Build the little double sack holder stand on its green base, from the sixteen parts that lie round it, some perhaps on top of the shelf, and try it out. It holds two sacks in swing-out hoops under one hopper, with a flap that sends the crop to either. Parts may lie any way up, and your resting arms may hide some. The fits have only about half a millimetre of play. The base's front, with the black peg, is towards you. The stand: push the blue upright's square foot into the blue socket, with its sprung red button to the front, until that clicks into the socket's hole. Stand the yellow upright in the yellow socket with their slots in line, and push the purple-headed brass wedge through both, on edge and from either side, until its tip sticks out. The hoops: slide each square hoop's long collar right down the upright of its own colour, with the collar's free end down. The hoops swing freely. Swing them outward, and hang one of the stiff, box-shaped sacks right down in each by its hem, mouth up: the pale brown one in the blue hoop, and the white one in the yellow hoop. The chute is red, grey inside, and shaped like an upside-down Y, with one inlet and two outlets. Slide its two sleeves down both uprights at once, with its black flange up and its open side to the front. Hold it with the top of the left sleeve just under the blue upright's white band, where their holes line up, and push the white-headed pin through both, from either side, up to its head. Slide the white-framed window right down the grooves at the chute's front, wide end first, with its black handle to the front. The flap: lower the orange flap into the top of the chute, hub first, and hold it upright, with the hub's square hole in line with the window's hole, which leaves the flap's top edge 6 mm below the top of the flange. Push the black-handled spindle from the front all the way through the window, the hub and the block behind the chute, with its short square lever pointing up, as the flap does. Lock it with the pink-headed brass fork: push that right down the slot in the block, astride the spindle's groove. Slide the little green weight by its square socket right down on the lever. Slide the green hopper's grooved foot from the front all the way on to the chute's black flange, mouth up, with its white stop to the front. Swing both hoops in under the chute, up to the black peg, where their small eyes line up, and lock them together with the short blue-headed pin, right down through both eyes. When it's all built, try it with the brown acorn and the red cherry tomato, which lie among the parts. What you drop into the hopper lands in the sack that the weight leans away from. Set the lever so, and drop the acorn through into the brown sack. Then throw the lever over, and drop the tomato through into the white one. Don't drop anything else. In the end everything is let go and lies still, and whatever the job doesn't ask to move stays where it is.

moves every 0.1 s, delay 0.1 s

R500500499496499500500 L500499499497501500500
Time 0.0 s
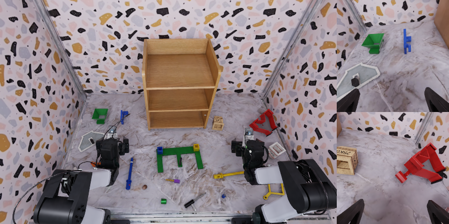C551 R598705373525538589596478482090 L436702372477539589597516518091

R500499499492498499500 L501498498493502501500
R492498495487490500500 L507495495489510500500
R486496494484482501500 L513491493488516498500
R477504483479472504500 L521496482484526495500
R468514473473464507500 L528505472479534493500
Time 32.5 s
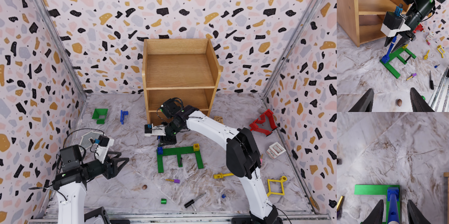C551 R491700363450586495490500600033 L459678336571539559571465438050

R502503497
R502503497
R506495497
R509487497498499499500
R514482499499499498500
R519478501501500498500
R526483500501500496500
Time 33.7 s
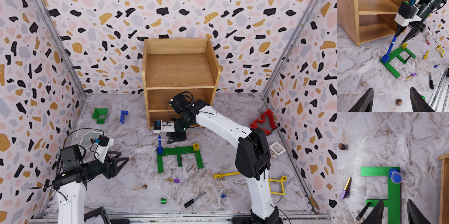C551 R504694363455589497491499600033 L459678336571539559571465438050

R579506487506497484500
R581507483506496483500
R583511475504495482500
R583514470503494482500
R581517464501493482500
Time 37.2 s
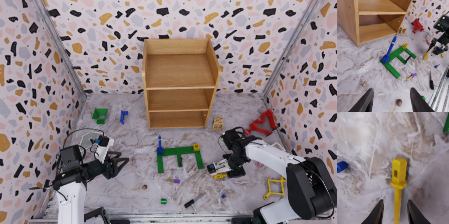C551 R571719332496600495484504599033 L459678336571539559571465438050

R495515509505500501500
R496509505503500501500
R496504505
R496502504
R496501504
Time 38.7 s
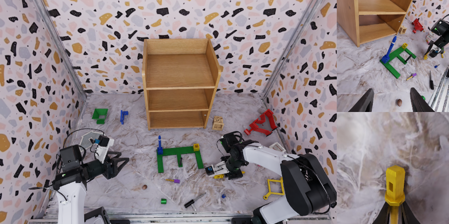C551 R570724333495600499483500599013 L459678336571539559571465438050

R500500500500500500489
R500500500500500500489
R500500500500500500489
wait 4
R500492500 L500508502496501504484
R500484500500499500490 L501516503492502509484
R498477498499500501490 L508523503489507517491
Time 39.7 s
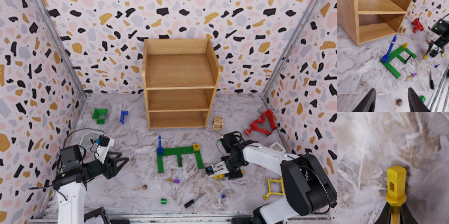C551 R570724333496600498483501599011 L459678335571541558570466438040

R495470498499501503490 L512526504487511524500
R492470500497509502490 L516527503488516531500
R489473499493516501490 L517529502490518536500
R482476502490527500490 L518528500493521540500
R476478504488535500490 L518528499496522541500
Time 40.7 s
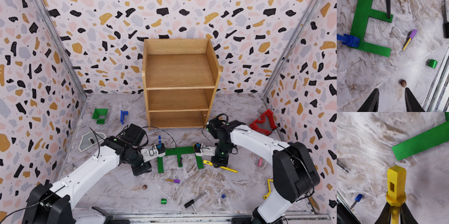C551 R555710339495599487539514591011 L484697332535593513534500406035

R464487500486551489490 L522506498517525536500
R465489498487549487490 L528501501522525532500
R467491497488548486490 L533498504526526529500
R470494500491542487490 L539494509531525526500
R472495502493537489490 L542491513535525523500
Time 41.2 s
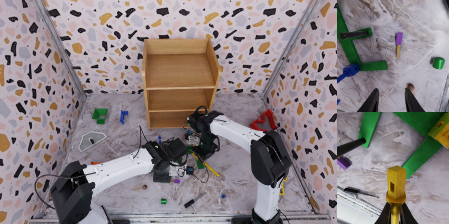C551 R539707343498597477582515555011 L501699327506597525488526404035

R480499501495525492490 L545489515538523520500
R486502499496516495490 L548486517540521517500
R494502496497509497490 L550483513540519514500
R497499497498505498490 L551480509539517512500
R498497499499503499490 L547482502534515509500
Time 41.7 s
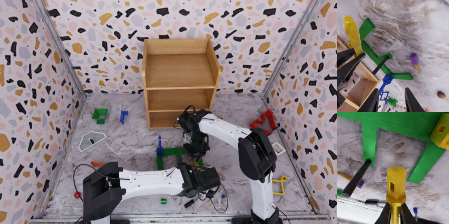C551 R532709344500597474594509532011 L521699325501580560449552432035

R499497499 L544486498529514506500
R499497500 L532493504522510504500
R499497500 L524499511517507504500
R499497500 L513499516511502502500
R499498499 L505499517508499502500
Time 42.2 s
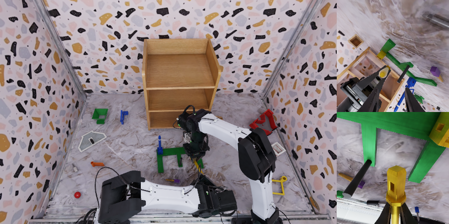C551 R532709344500597474595508530011 L535699322509564577433561458035

L500496515506497501500
L499496512505497500500
L500497509505497500500
L501497508505498500500
L500497508505497500500
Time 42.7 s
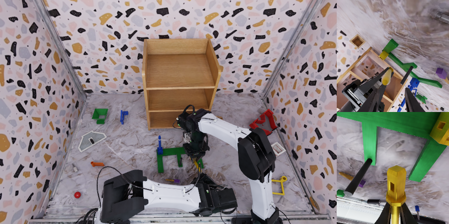C551 R532708344500596473595509530011 L536699324509562578432561459035

L500497508505497500500
L500497507504497500500
L500497505503498499500
L500497503
L500498501
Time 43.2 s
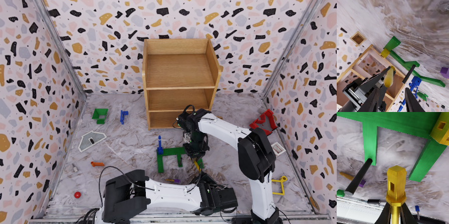C551 R532708344500596473595509530011 L536699326507559580432562460035

hold
hold
hold
L504502502499501498500
L507505505499502496500
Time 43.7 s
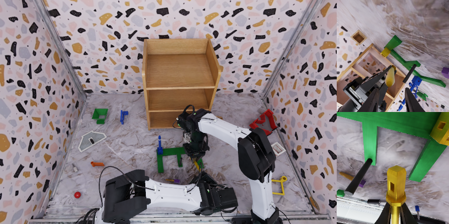C551 R532708344500596473595509530012 L536699327507558581433563460035

L507509512499502496500
L504514516500502498500
L503516517
L503517516500502501500
L501519511498502503500
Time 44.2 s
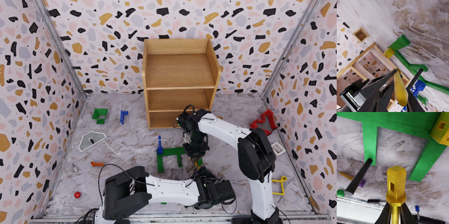C551 R532708344500596473595509530012 L537700333509556582438568461035

L497520508497501505500
L497516503497502505500
L498513499497502504500
L500510496497503503500
L500510496497503503500
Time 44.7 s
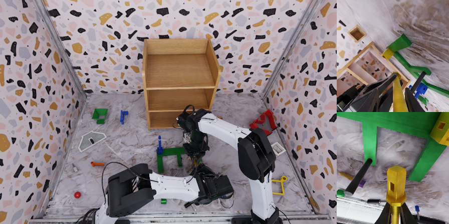C551 R532708344500596473595508530012 L537702337506556583437566460035

L500510496497503503500
L500510496497503503500
L500509496497503502500
L499508497498502502500
L500505497499501501465
L501501499500500500465
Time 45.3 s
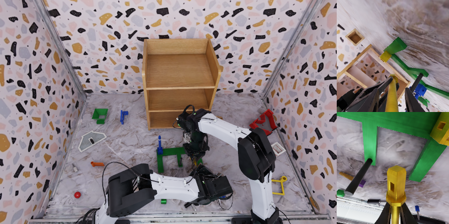C551 R532708344500596473595509530012 L537705336507558581435564460025

L501500499500500500486
L501500499500500500490
L501500499500500500490
L500500499500500500490
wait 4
R500500500500500500523
R501500500500500500523
R500500501500500500519
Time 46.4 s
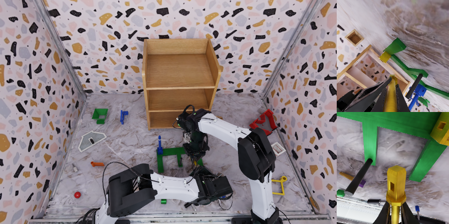C551 R532708344500596473595509530023 L537705336507558581434564460011

R500500500 L500498501
L500497501
L500497501
R505494501498499498500 L500497500
R509489501496499496500 L500497500
R511474504498499501500 L500497500
R512464505499498505500 L500497501
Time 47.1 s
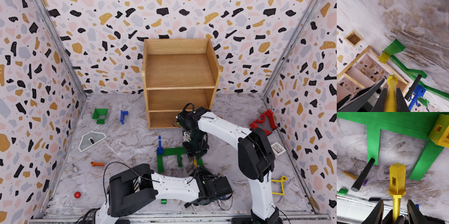C551 R531706345500596473595509530033 L536706336507558581434563460011

R517462509501498516517 L500496502502500500490
R519460513505498526517 L500494502504500500490
R528457512510498535510 L502489500497499495490
R534457511516497541500 L504484498490499491490
R537460506523496542500 L506479492478499486490
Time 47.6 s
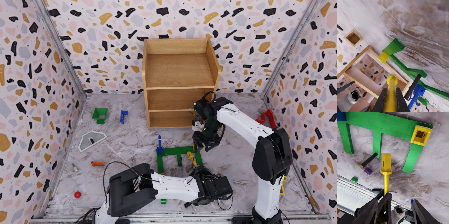C551 R540693349476594477592530527049 L536706336506559580434563459011

R537462504529495542500 L507473488470499481490
R534466499536494538500 L506466487463497478490
R532468496541494535500 L503466483459496477490
R528472492546494529500 L505473489457492479490
R527474490550495525500 L506479495456489480490
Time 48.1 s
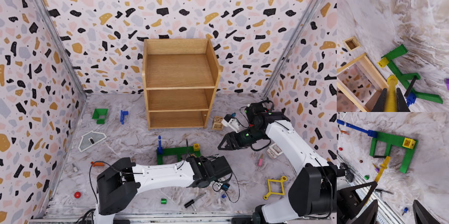C551 R560682347437577507574556537049 L539695335519580557451558435012

R522479488551496519500 L510481511457484480490
R520482487551497514500 L512487523457481481490
R514488486544499509500 L511493532457480481490
R511492485537500506500 L507493535457479480490
R507496489525500504500 L504493534463482479490
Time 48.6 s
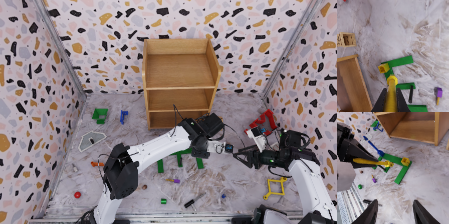C551 R572678339426550544566545560049 L542685350533591525486531406012

R504498493515500502500 L503492534469485479490
R501498497509499501500 L504501528479491482490
R499498498507498501500 L508508526487495484490
R498498499506498501500 L505515515492498490490
R498498499505499501500 L504517509494499494490
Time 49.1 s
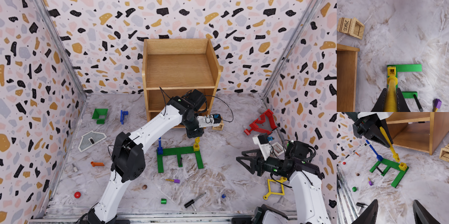C551 R574678337426543552567538564049 L539685367546588510511506401012

R498499499504499501500 L504514503496501496490
R498499499504499501500 L505510501497501497490
R499499499503499501500 L506507501497502496490
L507505501497502496490
L507505501497502496490
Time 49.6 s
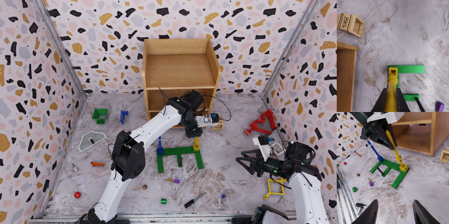C551 R573678336425541553566537566049 L539688368547588509513504401012

L506504501498502496490
L506500501499501496490
L504497501500501496490
L503498500
hold
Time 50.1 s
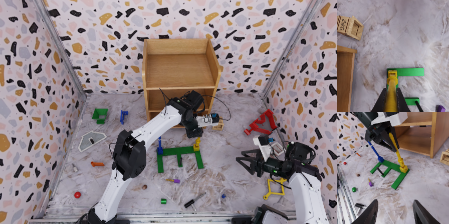C551 R573678336425540553566536566049 L540689369550586507512502401012

hold
L498501499
L498500499
hold
L499498500
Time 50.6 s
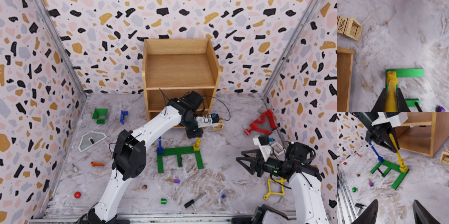C551 R573678336425540553566536566049 L540690368550586506512501401012

L499497500
L499497500
L499497500
L499497500
L500497500
L500496501
L500496501
L500495501
L500495501
L500496501
L500496502
L499497503502500501490
L499498503
L499499503
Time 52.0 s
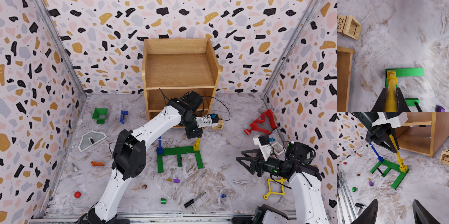C551 R573678336425540553566536566049 L540690368550586506512501401012

L499501502
L499501502
L499502502
L499502502
L499502502
L499501501
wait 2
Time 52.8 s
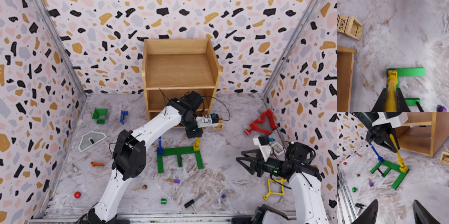C551 R573678336425540553566536566049 L540690369549587507512502401012

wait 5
L499499499
L500498499
L500497499
L500497499
L500497499
L500497499
L500497499
hold
hold
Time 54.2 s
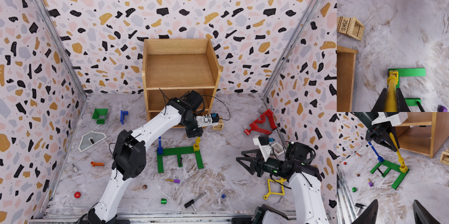C551 R573678336425540553566536566049 L540689369550586508512503401012

L499501498
hold
hold
hold
hold
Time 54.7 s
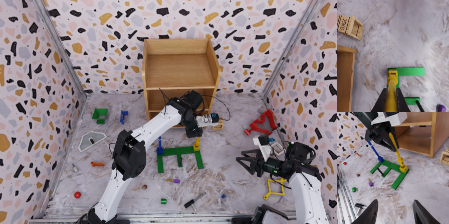C551 R573678336425540553566536566049 L540689369549587508511502401012

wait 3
L501501501
L501501501
L502503500
L501505500
L501506500
L502508499
L502509499
L501511499
L501513499
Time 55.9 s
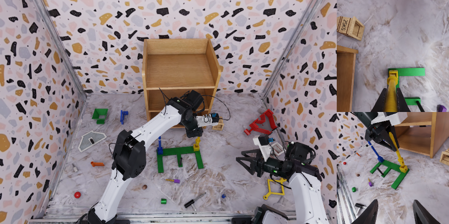C551 R573678336425540553566536566049 L540689369549587508512502401012

L501513499
L502511500
L502511501
L502511501
L502512501
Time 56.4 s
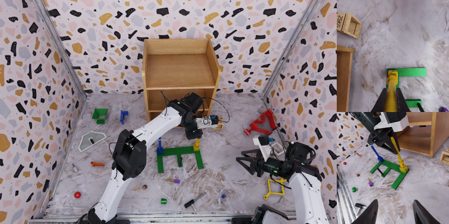C551 R573678336425540553566536566049 L540693369549587507511502401012

L501510501
L501510501
L501511501
L501509501
L500509501
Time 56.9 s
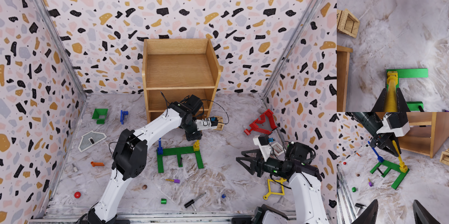C551 R573678336425540553566536566049 L540696369549587507511501401012

L500510502
L500510502
L500509502
L501510501
L500510501
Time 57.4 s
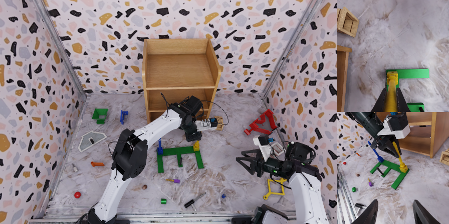C551 R573678336425540553566536566049 L540697369549587507511502401012

L500510501
L500500500
L500500500
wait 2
L497506498499500502490
L495513497497499504490
L492519495496499506490
L489524494494499508490
L489526494494499508490
L489528494494499508490
L490530494495499507490
L489532494494499507490
L489532494494499507490
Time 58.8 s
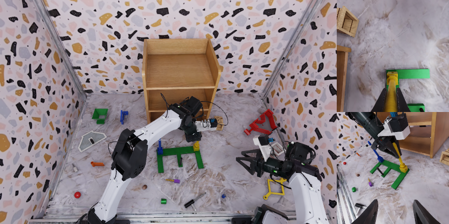C551 R573678336425540553566536566050 L540698369549587507511502401012

L489530494494499507490
L489530494494499508490
L489529494494499507490
L495517497497499504490
L500506501500500500490
L500505501
L500506500
L500506500
L500506500
L500505500
L500505500
L500505500
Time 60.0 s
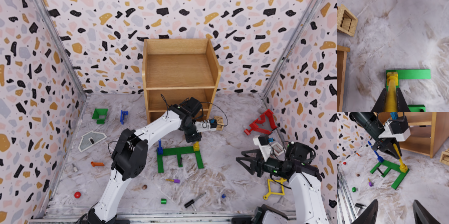C551 R573678336425540553566536566050 L540699369549587507512502401012

L500504500
L500503500
hold
hold
hold
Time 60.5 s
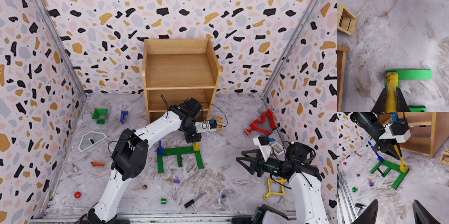C551 R573678336425540553566536566050 L540700369549587507512502401012

hold
L500500500499500500523
L500500500499500500523
L500500500499500500518
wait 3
L497493501
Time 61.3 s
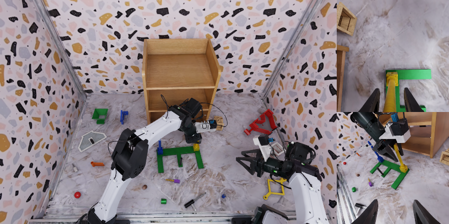C551 R573678336425540553566536566050 L540700369549587507512501401033

L494486502501501499500
L490482502501501500500
L487480499501501501500
L487481491500501502500
L488483483499502504500
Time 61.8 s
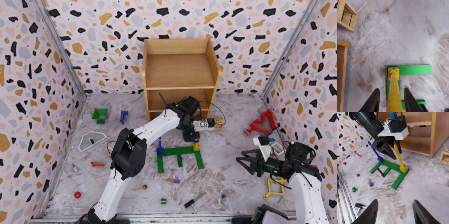C551 R573678336425540553566536566050 L537699369547588506512500401033

L486481479499501505500
L484481477499499506500
L479484473500499509500
L477488468499500511500
L470491459498501516494
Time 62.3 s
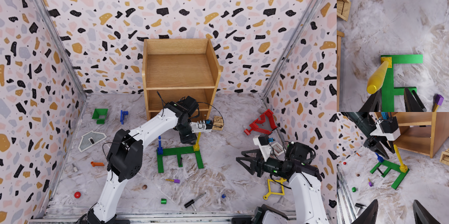C551 R573678336425540553566536566050 L531696364540592503512498401033

L463492454498501520494
L452492446497502524500
L443491442497503527500
L443498444499507529500
L445506448502511531500
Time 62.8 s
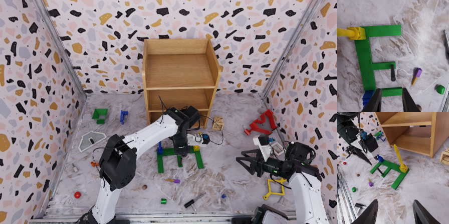C551 R573678336425540553566536566050 L519696346516599498508497400028

L465518460507514528500
L481526471511517523500
L494531481511516516500
L502536486509514511500
L499530491505509508500
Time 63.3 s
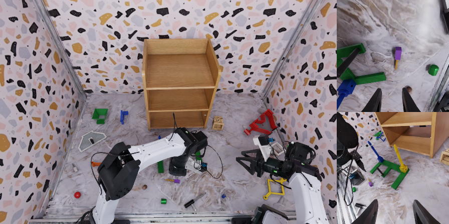C551 R573678336425540553566536566050 L511705330487599503488501401028

L495526492501505508500
L492516495500502506500
L493508497500502504500
L494504498501501503500
L494503497500501503500
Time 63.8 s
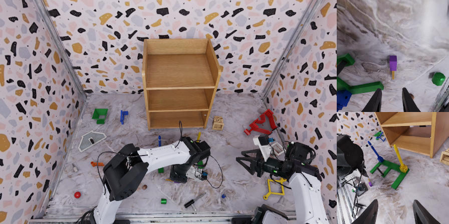C551 R573678336425540553566536566050 L511712328483598505484502401028

L494503497500502503500
L493503497500501503500
L494503497500501503500
L496501498
hold
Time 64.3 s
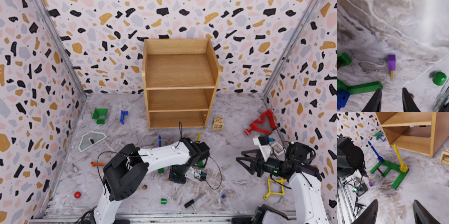C551 R573678336425540553566536566050 L509713328481598505483502401028

hold
hold
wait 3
L498503503501500500500
L497507506
L497514507
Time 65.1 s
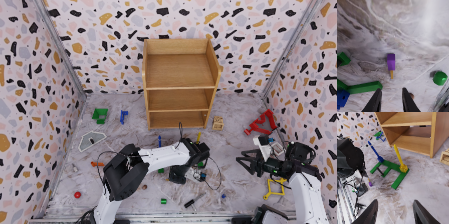C551 R573678336425540553566536566050 L509714328479598505482502402028

L499519507
L500522508
L501524508502500498500
L500521506502500499500
L498517503500500501500
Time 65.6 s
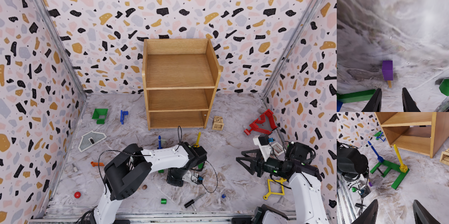C551 R573678336425540553566536566050 L507720327478597505481501402028

L499511503
L501507504
L502504504
L502503504
L501503504
L501503504
L501503504
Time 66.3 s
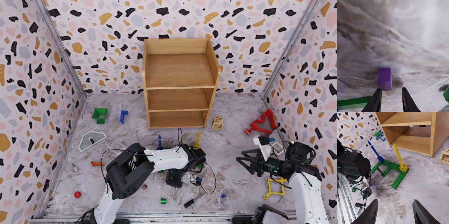C551 R573678336425540553566536566050 L506723327477597505481501402028

L501502503
L501501502
hold
L501499501501500499473
L500499501501499499473
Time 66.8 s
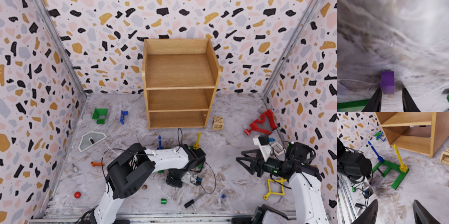C551 R573678336425540553566536566050 L506724328477597505481501402019

L500499500500499499490
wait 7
L499489500500500501497
L499479500
L501473497499500499497
R500500501 L506467496498499496497
